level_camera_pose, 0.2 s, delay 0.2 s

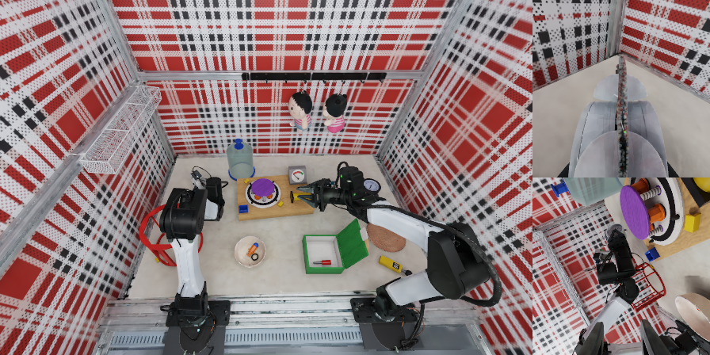R 131 634 482, -87 34 35, 15 87 -46, 31. L -293 764 632, -56 28 78, 77 -16 62, 49. Camera 837, 0 75 66, 100 -1 0
R533658370413534535515587454031 L427691408444528578577484562049

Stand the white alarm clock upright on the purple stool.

R533658370413534535515587454032 L427689409443527578577483562036
